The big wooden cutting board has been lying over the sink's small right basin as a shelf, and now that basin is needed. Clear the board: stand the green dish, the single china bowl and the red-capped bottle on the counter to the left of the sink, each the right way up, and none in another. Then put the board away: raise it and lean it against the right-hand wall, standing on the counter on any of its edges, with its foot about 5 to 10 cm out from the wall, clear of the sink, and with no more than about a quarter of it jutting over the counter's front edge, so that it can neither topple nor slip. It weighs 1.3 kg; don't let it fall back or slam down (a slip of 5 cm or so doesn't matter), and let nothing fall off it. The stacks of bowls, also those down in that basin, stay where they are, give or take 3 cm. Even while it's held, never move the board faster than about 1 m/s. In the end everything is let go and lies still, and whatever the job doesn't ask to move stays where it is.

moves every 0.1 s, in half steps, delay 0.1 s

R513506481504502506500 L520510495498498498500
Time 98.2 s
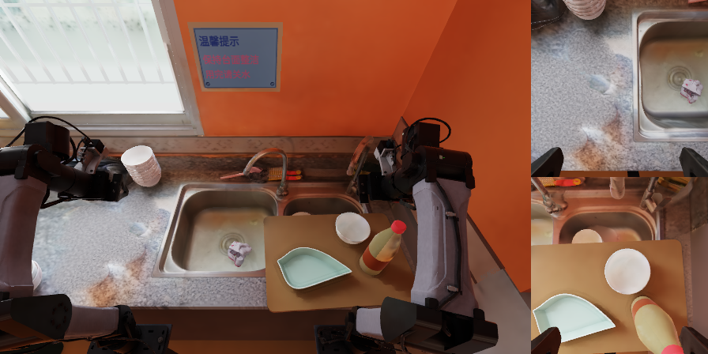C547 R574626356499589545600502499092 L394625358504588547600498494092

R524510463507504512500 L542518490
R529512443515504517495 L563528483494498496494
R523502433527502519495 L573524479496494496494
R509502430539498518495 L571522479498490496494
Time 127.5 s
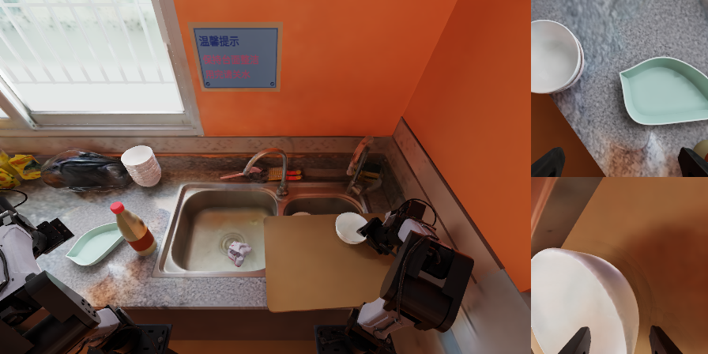C547 R586690361474584547564551443047 L347658332464588532563497578090

R502520496498506494460
R500520494496504496474
R498518494496504496494
R498518494496504496495
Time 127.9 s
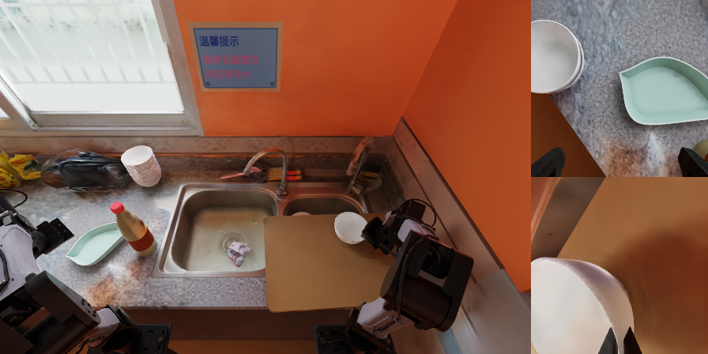C547 R586690361475584548564551443005 L347658332464588532563497578090

R498518494496502496495
R498516492496502496495
R498516490494502496495
R497516488494502496495
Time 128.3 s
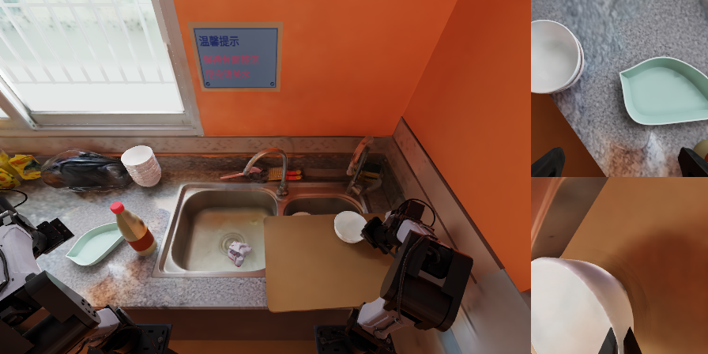C547 R586690362476584549564552443005 L347658332464588532563497578090

R499500488494500496495
R499486486494500498495
R499462486494500498495
R499438488494500496495
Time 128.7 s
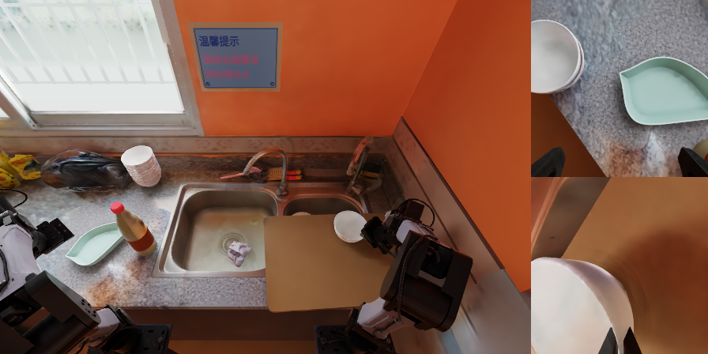C547 R586690361476584549563551442005 L347658332464588532563497578090

R500416492
R500396504
R503406514510498498495
R501428514512498499495
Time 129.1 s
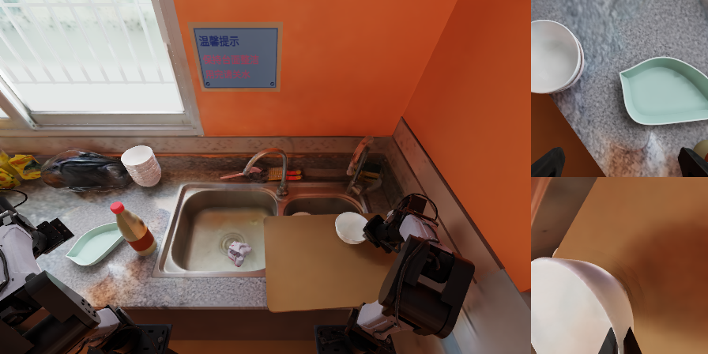C547 R586683359478588543564546438005 L347658332464588532563497578090

R496452508510498502495
R498458510510498502495
R501456514512498499495
R503454518514498499495
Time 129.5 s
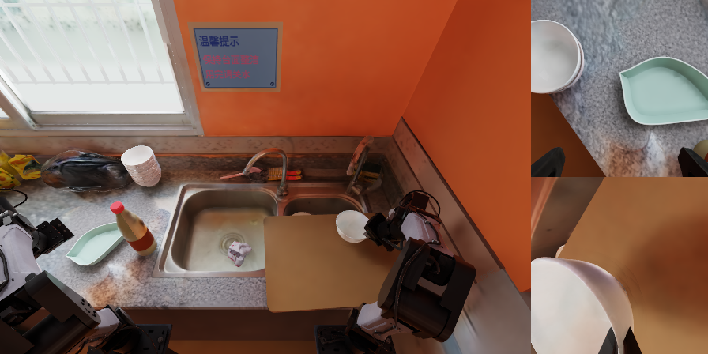C547 R586682358477588541563546437005 L347658332464588532563497578090

R503456518514498497495
R501466516512498499495
R498482508508498502495
R496494504
